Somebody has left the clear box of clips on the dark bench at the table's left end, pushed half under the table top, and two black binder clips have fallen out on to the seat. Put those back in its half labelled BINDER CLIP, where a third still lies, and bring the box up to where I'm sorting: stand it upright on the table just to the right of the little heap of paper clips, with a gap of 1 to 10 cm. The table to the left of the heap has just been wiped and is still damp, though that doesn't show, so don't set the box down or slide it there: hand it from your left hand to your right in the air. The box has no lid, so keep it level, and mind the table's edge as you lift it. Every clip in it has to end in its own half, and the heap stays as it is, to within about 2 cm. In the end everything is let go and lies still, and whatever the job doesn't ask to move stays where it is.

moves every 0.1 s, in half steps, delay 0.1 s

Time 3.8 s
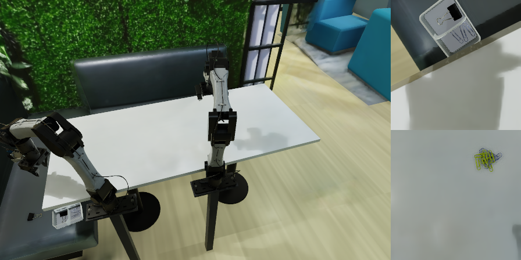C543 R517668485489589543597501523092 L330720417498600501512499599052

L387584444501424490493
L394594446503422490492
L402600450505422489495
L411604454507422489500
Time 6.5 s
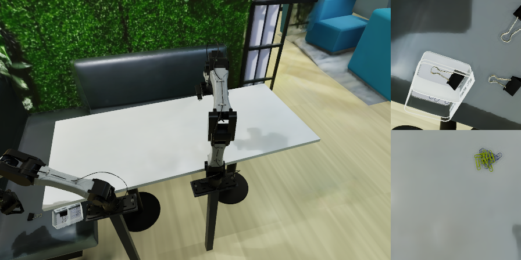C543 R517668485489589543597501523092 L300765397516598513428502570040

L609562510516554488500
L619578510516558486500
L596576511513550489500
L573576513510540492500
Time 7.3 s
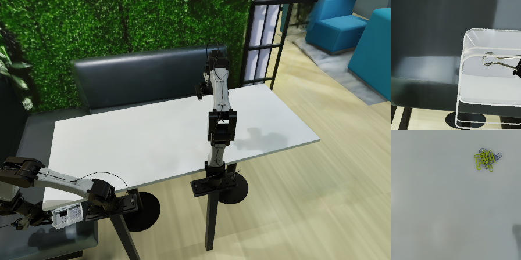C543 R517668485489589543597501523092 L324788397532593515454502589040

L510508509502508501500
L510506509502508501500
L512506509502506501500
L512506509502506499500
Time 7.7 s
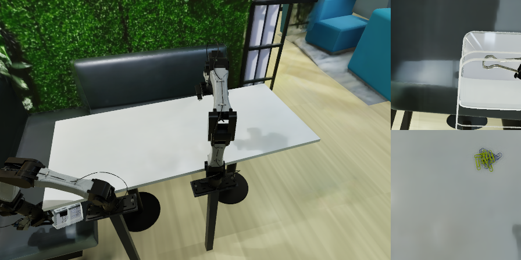C543 R517668485489589543597501523092 L324790398532594515455501589040

L514504508502506499500
L514504508501506498500
L514504508501506498500
L511502505
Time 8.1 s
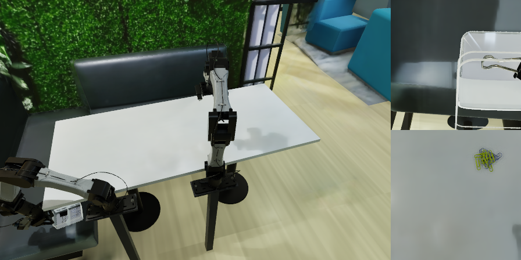C543 R517668485489589543597501523092 L324790398532594515456501590040

L504500501
hold
hold
hold
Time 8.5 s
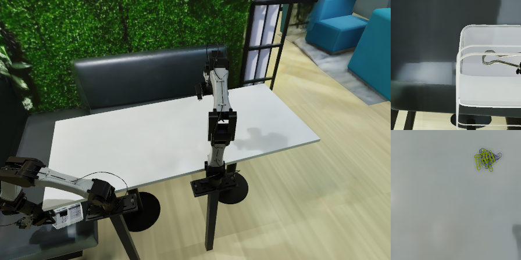C543 R517668485489589543597501523092 L325791399533593514458501591040

L503520503
L509542506
L514572508
L522594510499500496500
L520586509
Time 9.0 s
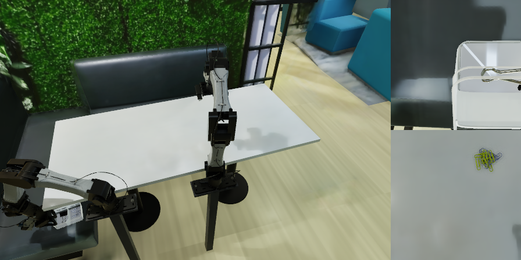C543 R517668485489589543597501523092 L326798399532594514458500591040

L508564508500500500500
L490528506499498502460
L480510505501498504460
L476500506500498506487
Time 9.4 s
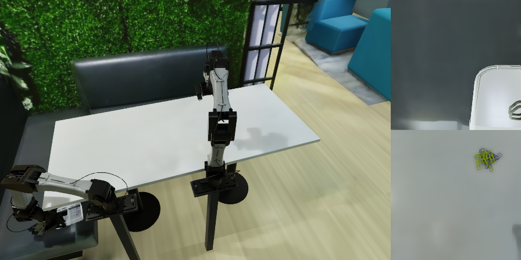C543 R517668485489589543597501523092 L332809400535593514459502591007

L480500505
L481500503
L483500502
L473476501498498506498
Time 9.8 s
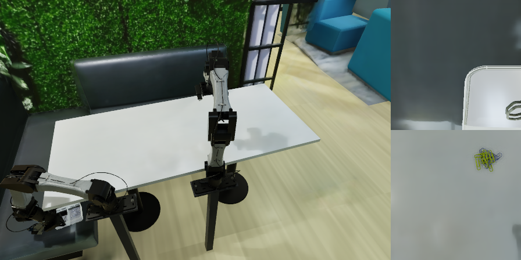C543 R517668485489589543597501523092 L331809401535593515459501591002

L465452499498498508498
L452460485498506506498
L439470472499514504498
L408476457500524508498
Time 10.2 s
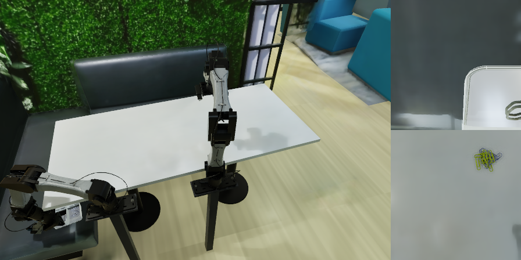C543 R517668485489589543597501523092 L330807401536592515459502591002

L411492446501530504498
L444512444499526498498
L465522454499524498498
L485524469501518498498
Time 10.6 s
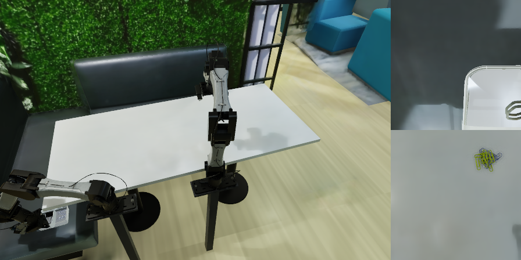C543 R517668485489589543597501523092 L313805395534594511470500595002

L495524480500512500498
L502516486500506500498
L504510486
L504508486
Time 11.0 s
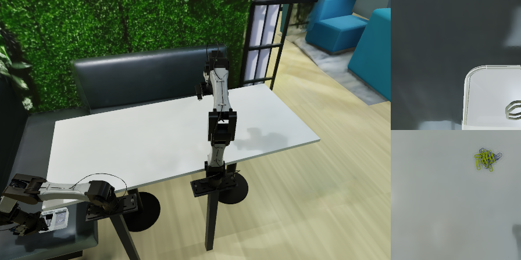C543 R517668485489589543597501523092 L312808394534594509475500597002

L505506487
L505506487
L506506485
L505506487
L505506487
L505506489
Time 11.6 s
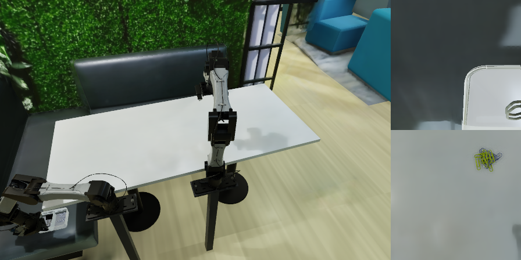C543 R517668485489589543597501523092 L312808394534593510475499597002

L504506493
L503506495
L503504495
L503504495
L503504495
L503504495
L503504495
L503504495
L503504495
L503504495
L503504495
L503504497498502499538
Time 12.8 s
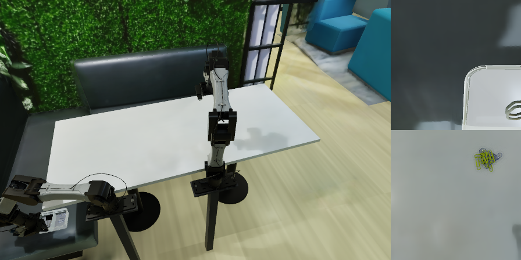C543 R517668485489589543597501523092 L312808393535593510476499597002

L503504497498502499538
L503496505502498499521
L490482516508496502500
L485478519508496502500
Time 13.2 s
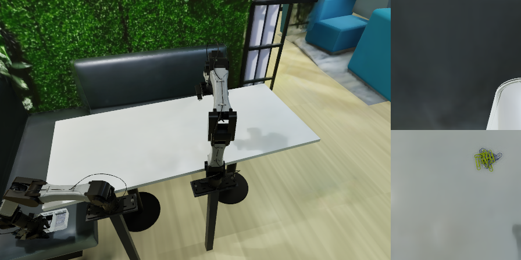C543 R517668485489589543597501523092 L314812390536593505478504597039

L485480519507496504500
L471452515507496506500
L460426512506498510500
L457404507503498511500
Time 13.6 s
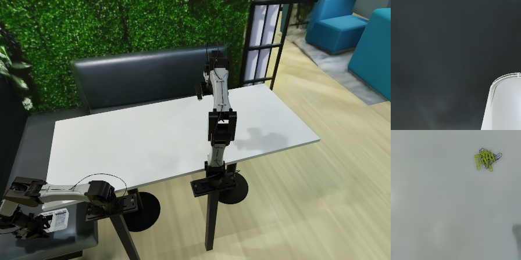C543 R517668485489589543597501523092 L315812391537593506477502597039

L455392505501498511500
L457408514500498515500
L459434522499500518500
L450456541494498530500
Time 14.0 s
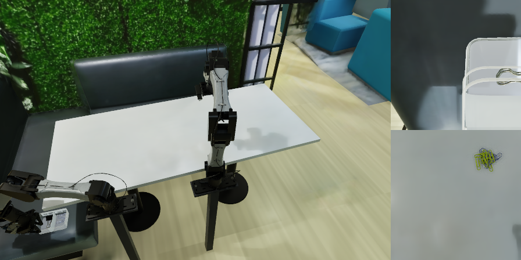C543 R517668485489589543597501523092 L308798391531595507477500597039

L435462559491500541500
L423456575487500550516
L414448577484498554516
L413446570484496554518
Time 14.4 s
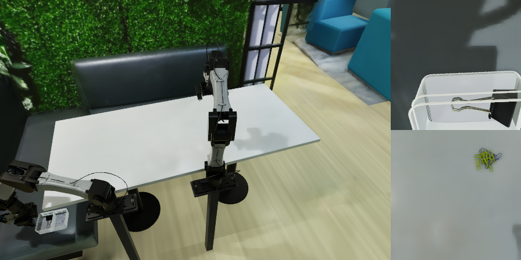C543 R517668485489589543597501523092 L297796401507600505480497598051

L418448561484494554512
L432454548484492545511
L442458539486492540506
L461492521487492526500
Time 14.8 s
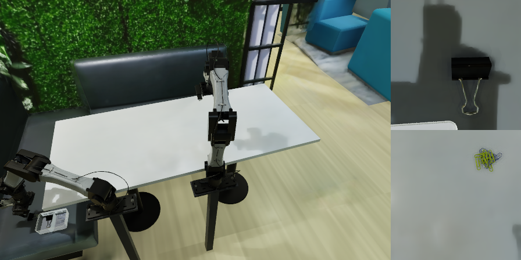C543 R517668485489589543597501523092 L284792412478598499481497598070

L478524507488492515500
L486536496492494508500
L493546494493494502500
L501544496494496498500
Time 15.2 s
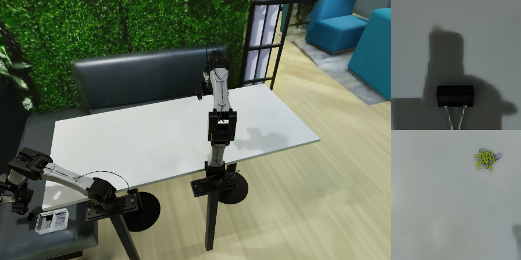C543 R517668485489589543597501523092 L279793415469595496480498598071

L499530498
L496518499
L496512499
L498512499
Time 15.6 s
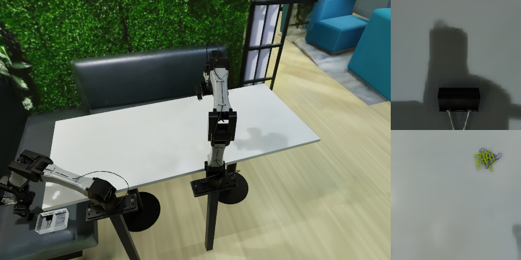C543 R517668485489589543597501523092 L279797414469595495480499598071

L500514500
L500514500
L502512501
L502508501
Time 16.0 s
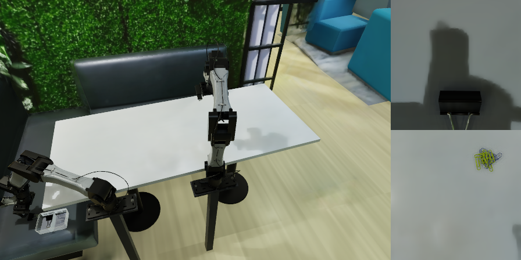C543 R517668485489589543597501523092 L279798414469595494479500598071

hold
L497498503
L498498501
hold
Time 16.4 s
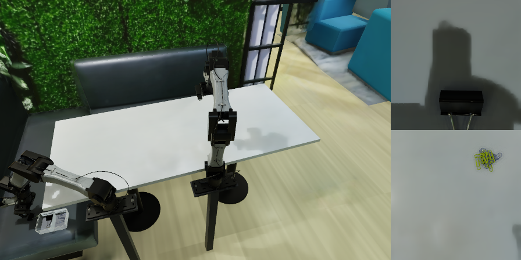C543 R517668485489589543597501523092 L279798414469595493478501598071

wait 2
L498520501
L497540503500504500500
L496570501
L501590498
L501578498
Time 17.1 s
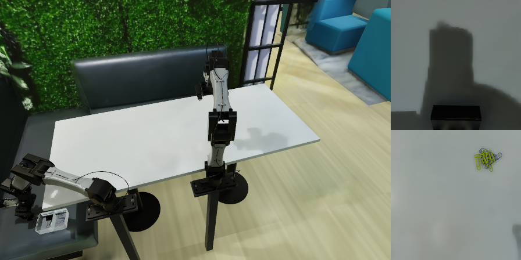C543 R517668485489589543597501523092 L277805415468594493478500598071

L501554498
L494524498
L500500500500500500500
L500500500
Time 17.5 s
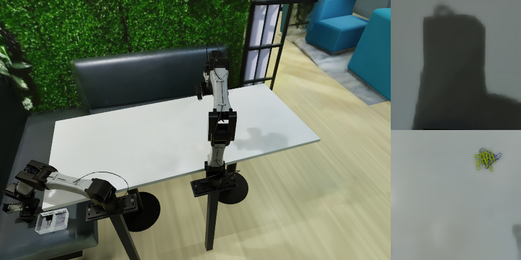C543 R517668485489589543597501523092 L277814415468595493478500598071

L509502498
L507502498
L509502498499500498460
L509502498499500498460
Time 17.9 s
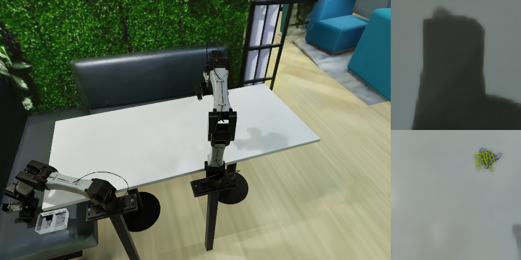C543 R517668485489589543597501523092 L277813415468594493478500598060

L509502498499500498460
L509502498501500498461
L509502498501500498462
L509502498501500498462
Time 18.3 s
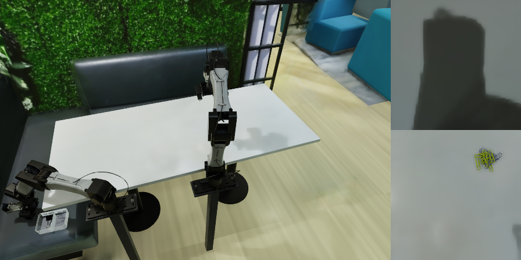C543 R517668485489589543597501523092 L277813415468594493478500598039

L504474499
L498446499500500500490
L491414504502480499490
L477384510504460501490
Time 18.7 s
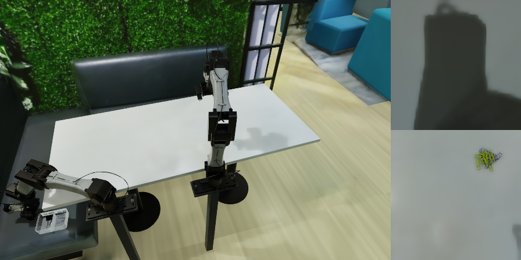C543 R517668485489589543597501523092 L279813414470595492478501598039

L471374509507428506490
L469376506508404510490
L491396487510388511490
L515416467512382511490
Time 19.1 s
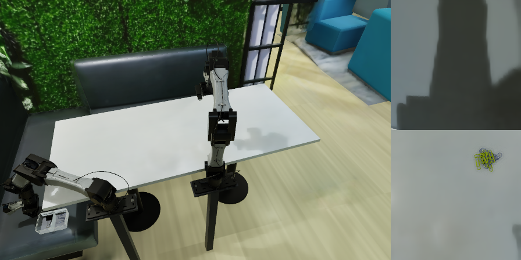C543 R517668485489589543597501523092 L287804413487598483448508585039

L537428454514380510490
L554438444515380506490
L557444440519378507490
L554446444520380509490
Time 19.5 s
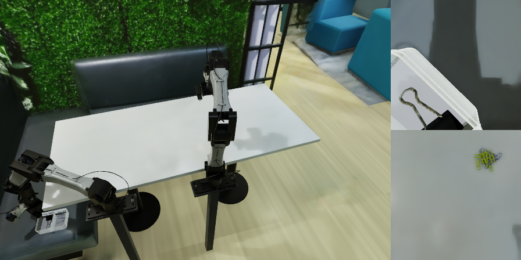C543 R517668485489589543597501523092 L298798406499598480410508544038

L540446459519394513490
L529448468519406513490
L524480479514430508490
L524514486512448503490
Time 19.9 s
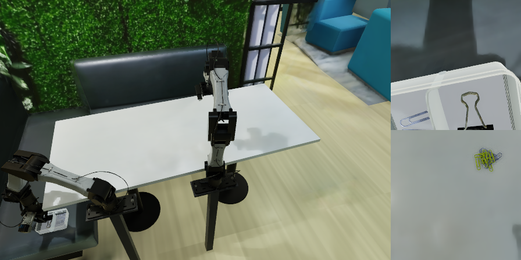C543 R517668485489589543597501523092 L310795398507599486400506494038

L507524496507470504490
L498526499505482503490
L494518500506490502490
L494512498504494501490
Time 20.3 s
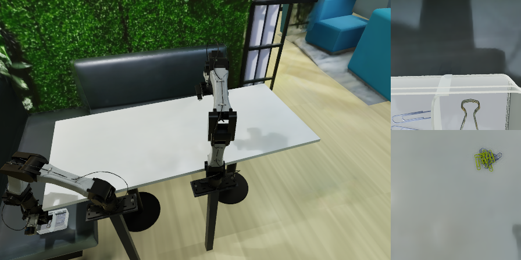C543 R517668485489589543597501523092 L311797397505599489402503479038

L490504499506496502490
L488502499505496503490
L488502499503496503490
L490502497
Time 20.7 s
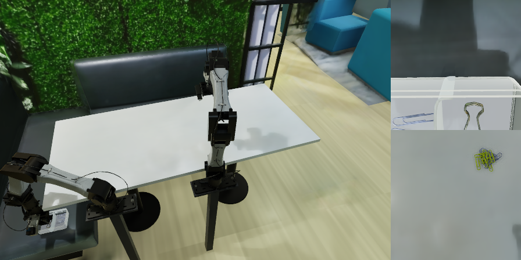C543 R517668485489589543597501523092 L311798397506599490402503478038

L492500498
L492500498
L492500498
L492500498
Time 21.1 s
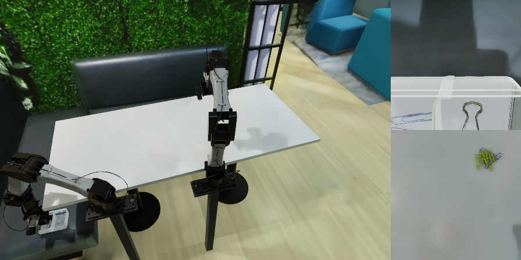C543 R517668485489589543597501523092 L311798397505599490403503477038

L492500500
L496502501
hold
hold
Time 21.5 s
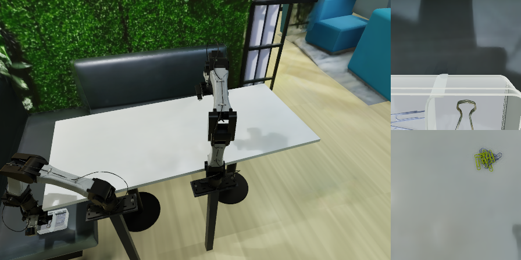C543 R517668485489589543597501523092 L310798397505600491403502476038

hold
hold
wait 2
L490506499
L479514501
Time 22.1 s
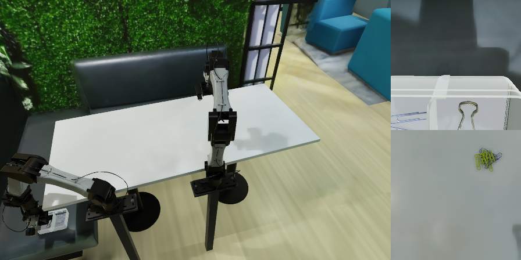C543 R517668485489589543597501523092 L309798397505600491403502476039

L477518500
L486518498
L494514498
L499512498
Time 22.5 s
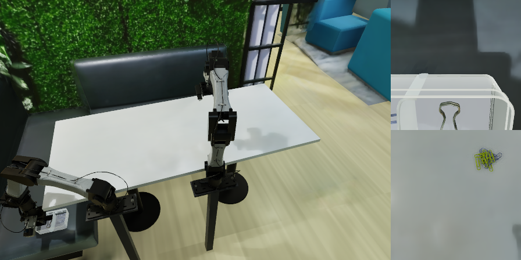C543 R517668485489589543597501523092 L305801398503600491403501476039

L502526499501502498490
L505544497502504499490
L507550498
L507546498
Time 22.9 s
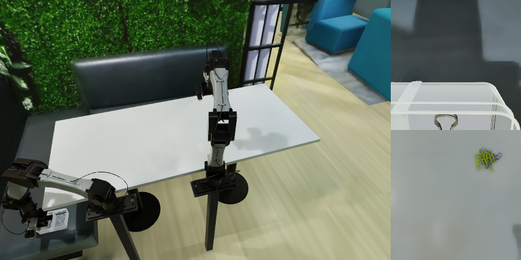C543 R517668485489589543597501523092 L305805398504600492403502476039

L500526500
L494512500
L492504500501504502514
L494502500499504502509
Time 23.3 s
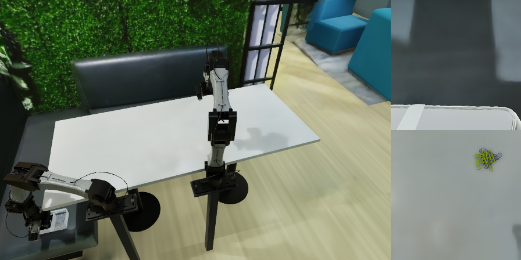C543 R517668485489589543597501523092 L307811397505600492403503476039

L496500499499504502507
hold
hold
hold
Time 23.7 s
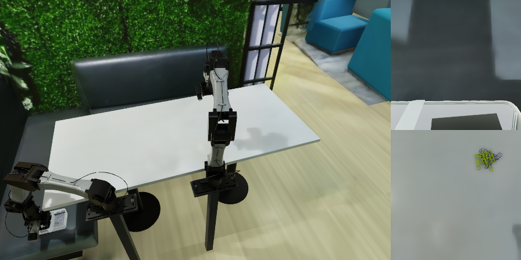C543 R517668485489589543597501523092 L306811398504600493403502476046

L496474499499502502500
L487444501499502504500
L490424499
L481406501500502506500
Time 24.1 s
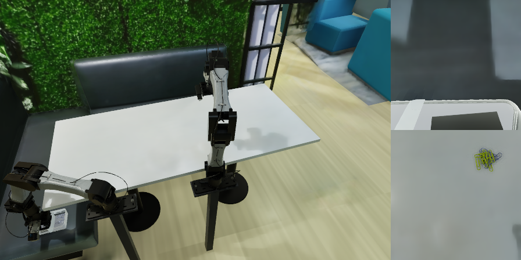C543 R517668485489589543597501523092 L307811397505600493403503477046

L473404509500516508500
L471416515499528510500
L478432529498556508500
L483442541497580505500
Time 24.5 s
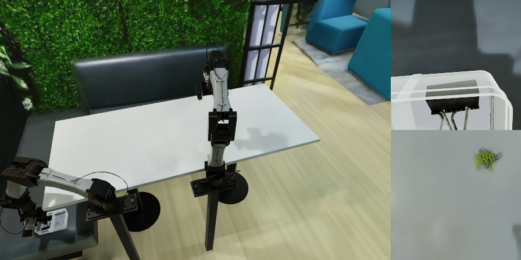C543 R517668485489589543597501523092 L304802398502600493401501484046

L481444555496604507500
L473442563497616512500
L467440562497624512500
L467440562497626512500
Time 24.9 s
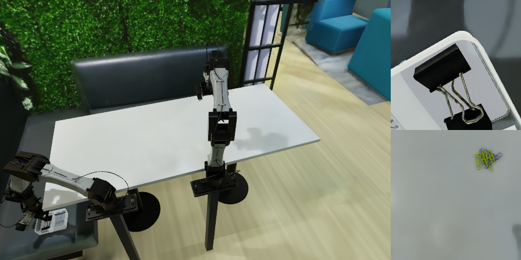C543 R517668485489589543597501523092 L304800405498600493405500531046

L469442562499628512507
L472442567501628513507
L471442571501630513508
L468440576503630513505
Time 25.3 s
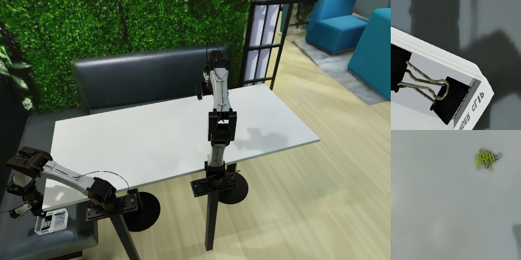C543 R517668485489589543597501523092 L302797413492600497440497580054

L473446578503630513507
L471450579507632514506
L472456582509632515508
L479464581510632511505
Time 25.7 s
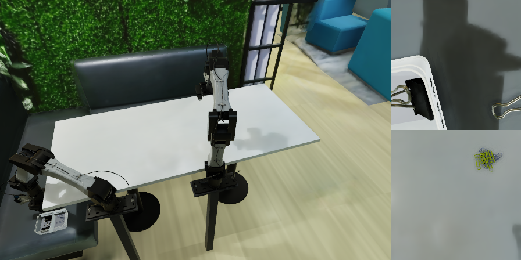C543 R517668485489589543597501523092 L302796421491600505499495600064

L488470579510630509506
L491476580512630509500
L499486574513620507500
L507494568511610505500
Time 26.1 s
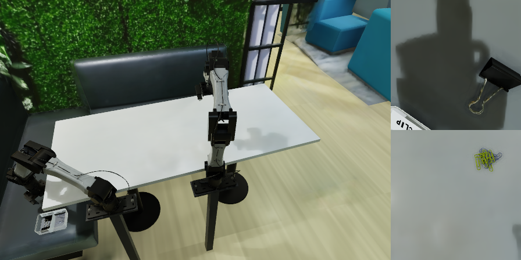C543 R517668485489589543597501523092 L298792431493599514557492582071

L506508557511584505500
L504518549511564505500
L505526534508540502500
L507528527506524500500
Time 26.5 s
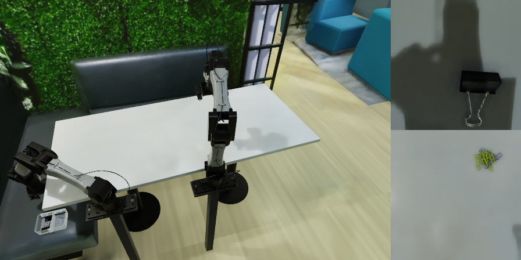C543 R517668485489589543597501523092 L298794436498598519584491553071

L506518524506514500500
L504508524506508500500
L500498525506506500500
L497492526506506502500
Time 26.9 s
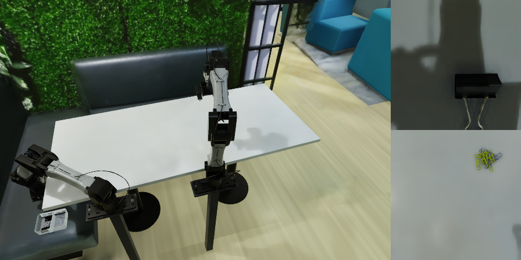C543 R517668485489589543597501523092 L299799436500598519587490548071

L500492525506506502500
L502492523506504500500
L502492523506504500500
L499494518
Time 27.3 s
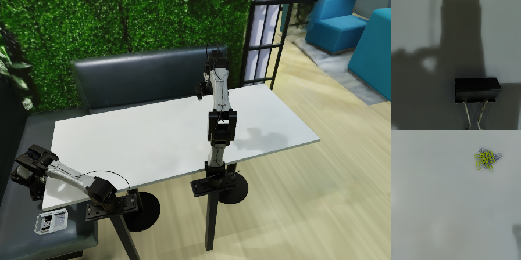C543 R517668485489589543597501523092 L299798438500598520588490547071

L499494512
L501498504
hold
hold
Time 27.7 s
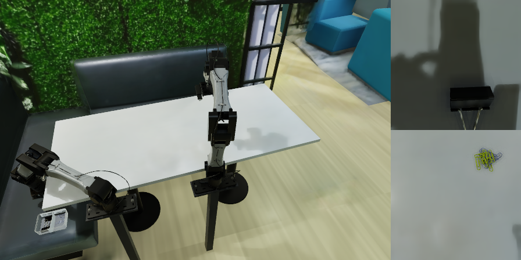C543 R517668485489589543597501523092 L299798440500597523588489546071

hold
L502516501498502499505
L503530505498504499505
L504556507498504499506
L508572508
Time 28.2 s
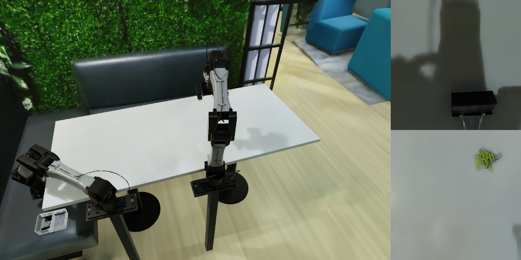C543 R517668485489589543597501523092 L299800440500597523589489545076

L507566506
L501550504
L490528506
L484514506
